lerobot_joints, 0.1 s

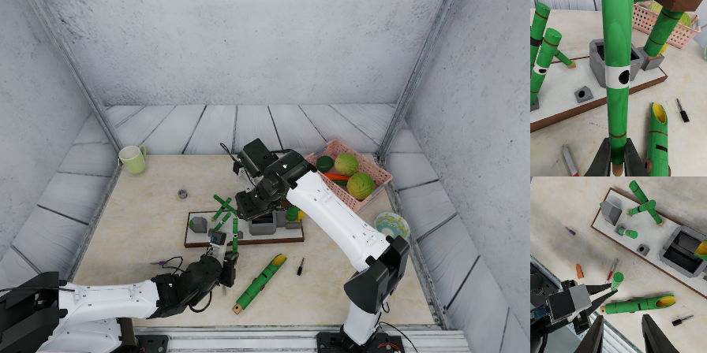R joints 42 100 110 -76 -12 13, 271 -16 269, 16 42 -89, 54 -79 -27, 34. L joints -64 75 27 15 -28 -30, 222 27 117, 74 -47 -48, -43 -88 21, 13. Camera -127 -64 881, 65 0 -76, -1 -100 0
{"right_j1.pos": 42.2, "right_j2.pos": 99.9, "right_j3.pos": 110.4, "right_j4.pos": -76.3, "right_j5.pos": -12.1, "right_j6.pos": 12.9, "right_grip.pos": 37, "left_j1.pos": -63.8, "left_j2.pos": 74.8, "left_j3.pos": 26.6, "left_j4.pos": 15.3, "left_j5.pos": -27.5, "left_j6.pos": -29.9, "left_grip.pos": 14}

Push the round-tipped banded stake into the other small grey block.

{"right_j1.pos": 42.2, "right_j2.pos": 99.9, "right_j3.pos": 110.4, "right_j4.pos": -76.3, "right_j5.pos": -12.1, "right_j6.pos": 12.9, "right_grip.pos": 37, "left_j1.pos": -64.6, "left_j2.pos": 76.0, "left_j3.pos": 28.1, "left_j4.pos": 19.8, "left_j5.pos": -29.2, "left_j6.pos": -29.8, "left_grip.pos": 0}
